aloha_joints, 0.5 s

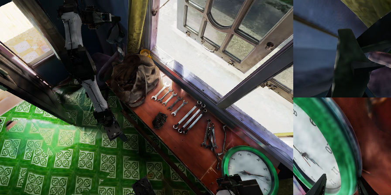R joints -18 103 56 -14 -1 87, 391 -356 31, 47 -14 -87, -84 23 -49, 51. L joints 74 113 118 -54 46 104, 250 665 300, 81 24 -53, -34 -54 -77, 27. Camera 79 -73 851, 21 35 -91, 86 -51 0
[1.291, 1.970, 2.053, -0.940, 0.796, 1.818, 0.28, -0.322, 1.801, 0.983, -0.240, -0.021, 1.520, 0.53]

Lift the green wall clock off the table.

[1.289, 1.970, 2.045, -0.974, 0.781, 1.818, 0.00, -0.327, 1.805, 0.960, -0.232, -0.030, 1.520, 0.52]
